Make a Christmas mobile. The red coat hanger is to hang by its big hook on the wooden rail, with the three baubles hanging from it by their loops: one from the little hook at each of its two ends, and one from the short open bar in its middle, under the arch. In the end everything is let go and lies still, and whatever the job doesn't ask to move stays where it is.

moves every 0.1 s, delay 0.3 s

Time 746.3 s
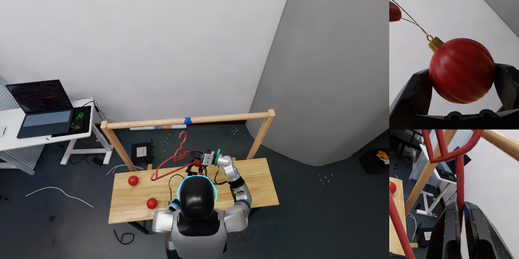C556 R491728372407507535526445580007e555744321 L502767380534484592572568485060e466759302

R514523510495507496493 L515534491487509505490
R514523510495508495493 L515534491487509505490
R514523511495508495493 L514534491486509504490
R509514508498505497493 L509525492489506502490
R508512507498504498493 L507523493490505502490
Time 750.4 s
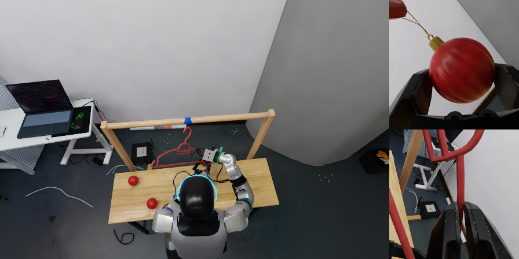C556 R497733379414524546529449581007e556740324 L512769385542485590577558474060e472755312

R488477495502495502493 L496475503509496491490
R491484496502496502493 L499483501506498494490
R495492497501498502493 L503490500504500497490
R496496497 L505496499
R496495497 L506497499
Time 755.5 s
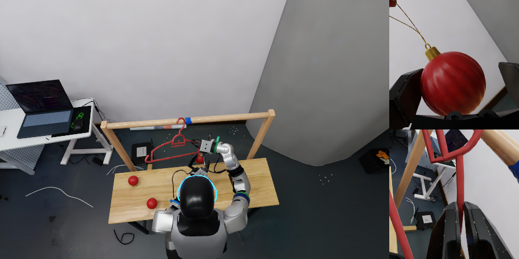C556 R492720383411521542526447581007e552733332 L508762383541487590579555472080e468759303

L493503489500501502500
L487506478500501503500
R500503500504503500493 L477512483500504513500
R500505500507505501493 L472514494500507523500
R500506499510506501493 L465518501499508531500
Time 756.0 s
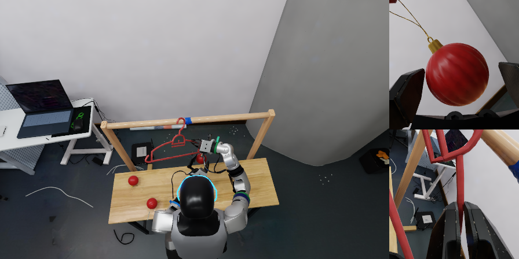C556 R492720383411521542526447581007e552734332 L505764379541489591578555472080e465759302

R499505498511505501493 L462520502498507533500
R499505497511506501493 L459519502497507534500
R499505497511506501493 L458518502496507535500
R499505496510506501493 L457516502495506535500
R500505496510506501493 L456515502495505535500
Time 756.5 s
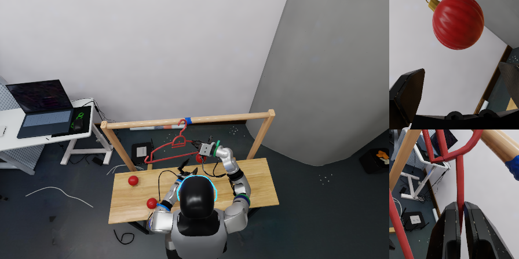C556 R493723384416512552535438570007e553738328 L489773377553516584541582459080e449756299

R500505495510506501493 L454514501494504534500
R500505494510506501493 L451514501494503535500
R500504494510506502493 L451513499493503535500
R500504494510506502493 L450513498493502535500
R501504493510505502493 L450512496492502535500
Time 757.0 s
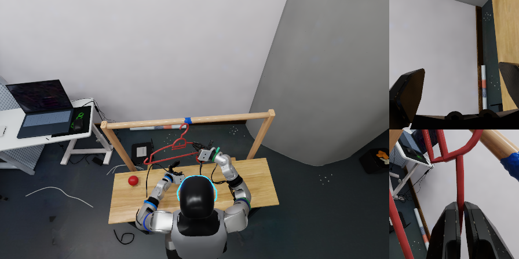C556 R494725383421504561542430558007e554743323 L474780376546547575497585448080e438749300

R501504492509505501493 L449510495492502535500
R500503491509505502493 L448507495492502536500
R500503491509506502493 L447505495492502536500
R500503491509506502493 L446502495492501536500
R501504490509506502493 L444500494492500536500
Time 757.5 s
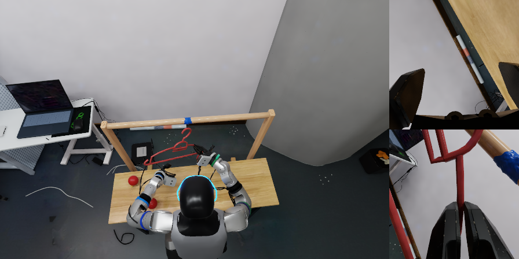C556 R496727381427493568549425545007e554748317 L455786373519575563455564438080e431742302

R501504490509505502493 L441500492492499537500
R500503489509505502493 L441500489491499537500
R500503489509505502493 L442501486491499537500
R501503488508505502493 L443501483491499537500
R501503488508505501493 L448501482492499534500
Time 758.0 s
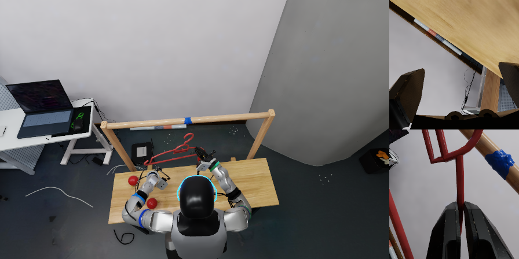C556 R497729379435482574555422530007e554752311 L436790368481585550430524433080e428737304

R500502488507504502493 L452499483493500532500
R499502489506503502493 L460497486495500526500
R499501490504502501493 L466496488496500522500
R498501493 L476495494498499514500
R497500494 L484494499500499509500
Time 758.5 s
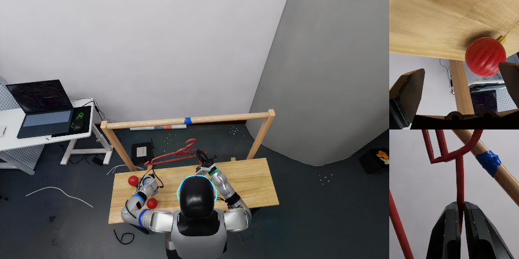C556 R499730376442473577559421516007e553754306 L420794359447576538427482434080e428736304

R497501495 L489493501502499505500
R497501495 L491493503502499504500
R497501496 L491493503502499504500
R497501497 L490492503502499504500
R498501498 L492493503502499503500
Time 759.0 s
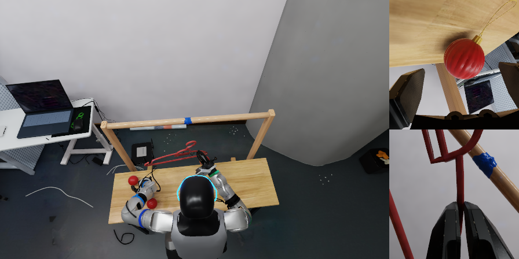C556 R499730375443471577559421514007e553754304 L416794357441572535429473436080e428736304

L494496502
L496498501
L498499500
hold
hold
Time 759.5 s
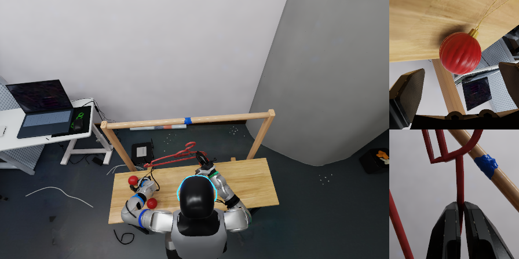C556 R499731374443471577559421515007e553754304 L414793357438569536430472434080e428736304

L493507505
L487513509
L486515510
L489516507
L490513505
L492511504
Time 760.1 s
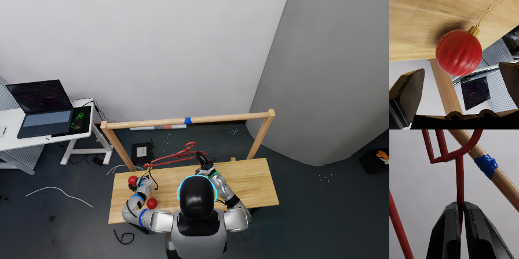C556 R499731374443471577559421515007e553754304 L410795360438569536431472434080e429737305

L494510503
L496509503
L496508503
L497507503
L497508504
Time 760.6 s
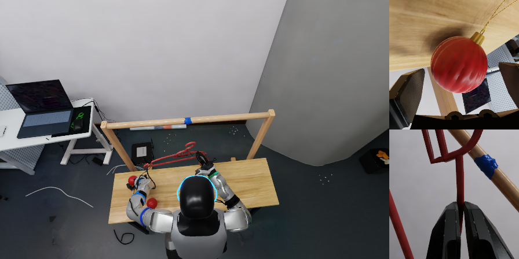C556 R499731374443471577559421515007e553754304 L406800362437569536431472433080e432740308

L498507503
L499504501499501500473
L501502500499501500473
L503502501499501500485
L502502501499501500492
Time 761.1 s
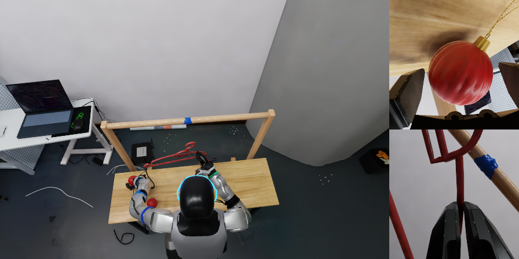C556 R499731374443471577559421515007e553754304 L404802363437569536431472433068e434741310

L502502501499501500492
L502502500500501500493
L502502500
L502501500
L502501499
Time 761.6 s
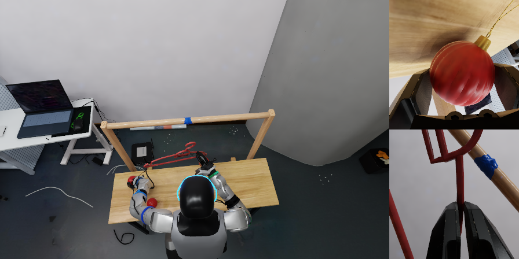C556 R499731374443471577559421515007e553754304 L404802363437569536431471434060e434741311

L502501499
hold
hold
hold
hold
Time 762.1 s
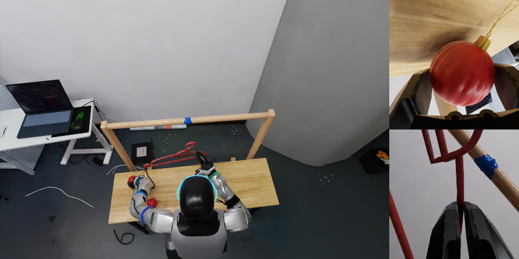C556 R499731374443471577559421515007e553754303 L405802363437569536430472434060e434740310

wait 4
R503501499502501500493 L498490508504501493490
R505502497503503500493 L497480516509502486490
R508504496504504499493 L502468524515503476490
R510505496504505497493 L507460529520503472490
R510505495504504497493 L514460528522504469490
R510505495504505496493 L520463525523504468490
R509504496504504497493 L521464521523503468490
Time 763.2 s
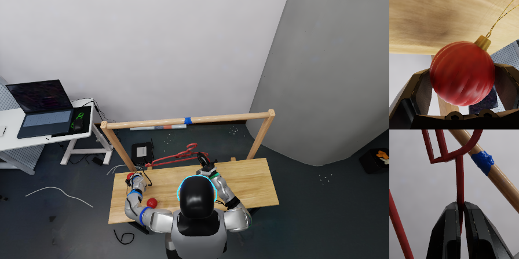C556 R502732374447469579560420509007e554755301 L404794368454575547424493436060e429736308

R509503496504504497493 L521463519524502468490
R509504496504504497493 L520462517525501469490
R510505497503504497493 L518460515526500469490
R509503496504504497493 L515457513527499470490
R508503496503504497493 L513455512528499471490
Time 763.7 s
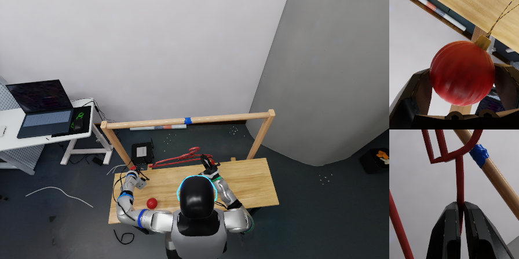C556 R506735372451468581556417501007e556755297 L413783373492570571429545446060e425730302

R508503496503504498493 L511453510528499472490
R508502495504504499493 L510452508529498472490
R508501495504504499493 L512452505528499471490
R507502494504503498493 L512450504529499471490
R508504495503503497493 L511448503529499472490
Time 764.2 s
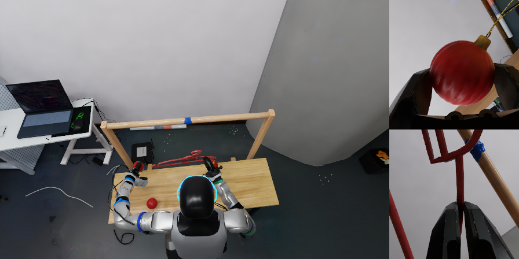C556 R510736370455465582554416494007e557754294 L420769374517540590456585471060e424731296

R509505495503504496493 L511449500528499472490
R511506496503505496493 L510449498528500472490
R511507497503505495493 L509449496528500472490
R512508498502505495493 L506450493527500471490
R511508497502505495493 L504451490527500471490
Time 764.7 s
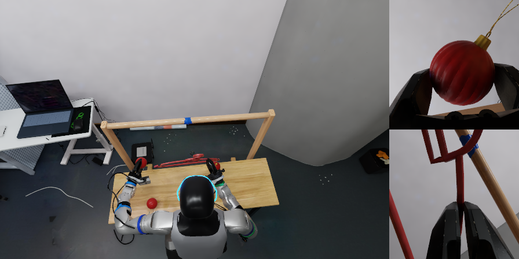C556 R513738368458462583551415486007e558754290 L427753373526495596494600507060e425735292

R511507497502505496493 L503453488527500471490
R510506497502504496493 L502455486526500472490
R509504497502504498493 L502457484526501472490
R508503496502504500493 L502459482526502472490
R505499495502504504493 L505463481526503472490
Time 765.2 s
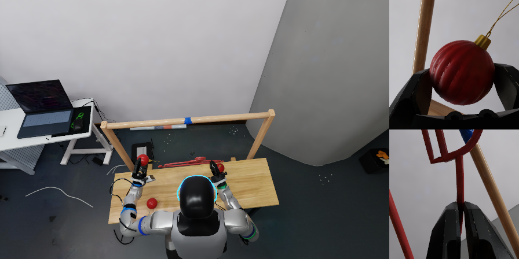C556 R518740367462461584545413480007e559753287 L432737368517451586534585541060e429741291

R503496495503503507493 L507464480526504473490
R500493494503502509493 L508468481524506476490
R498491493503501510493 L509471482522506479490
R498492494502501510493 L508478485518505483490
R498492495502501509493 L507483488514505486490
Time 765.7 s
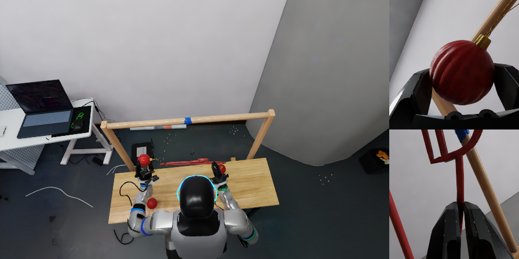C556 R520739365469455584549417474007e557754285 L437723360497421561563546562060e435748292

R499496497501500505493 L505490493509503493490
R499499498 L502493497505501497490
L501496499
L501497500
L501497500
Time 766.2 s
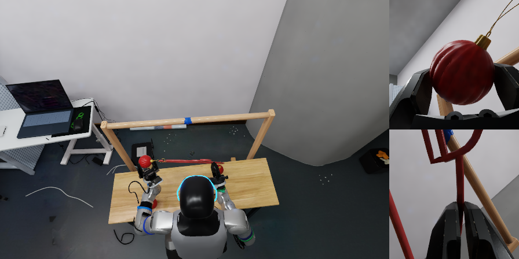C556 R519736364475450583556423471007e554755284 L439718356486412546573522565060e439751294

L501497500
L501498500
hold
hold
hold
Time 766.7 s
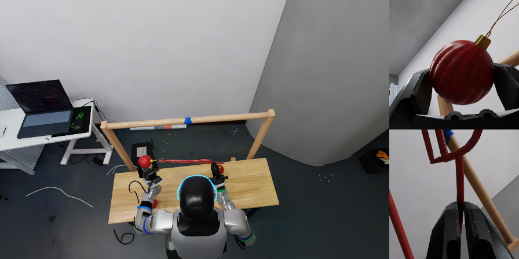C556 R519736364475450583557423471007e555755284 L439717356486412545573522565060e439751294

hold
L499505501
L498510503
L498514504499500500490
L498516504
L498515504
L498515505
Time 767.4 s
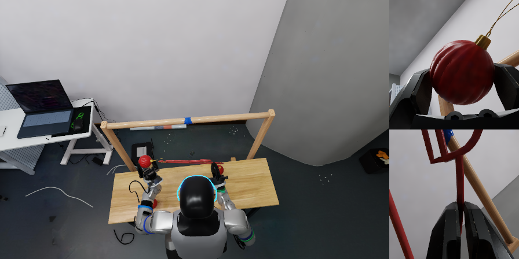C556 R519736363475450583557423471007e555755284 L439719357485412544573521566060e439752296

L497514505498501499490
L496513504
L495512504498501498490
L495512504499501497490e509505505
L495513504498502493490e513507504
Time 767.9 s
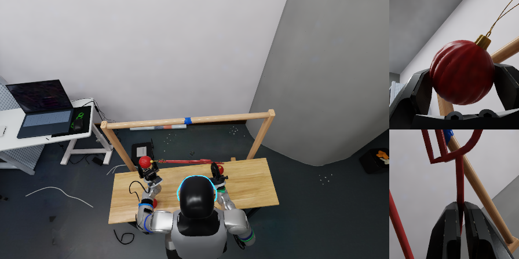C556 R519736363475450583557423471007e555755284 L437725358485412545573521565060e441752298

L495512503498502491490
L497511503498503490490
L497512503498503488490
R500501500 L498515503497503484490
R500502501 L501518504496503481490
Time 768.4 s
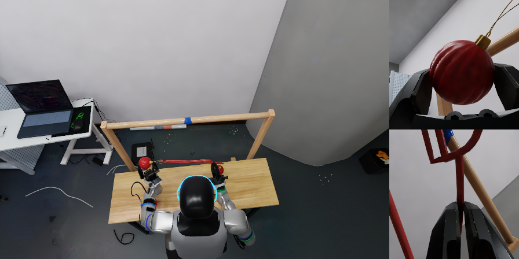C556 R519736363475450583557423471007e555755284 L436730360477415547577514563060e446755300

R500502501 L503520504496504478490
R499504501498500499493 L503521504495505477490
R499503501 L505522503495505477490
R499504501 L507521503495505477490e521508493
R500502501 L509521503495505476490e522507493
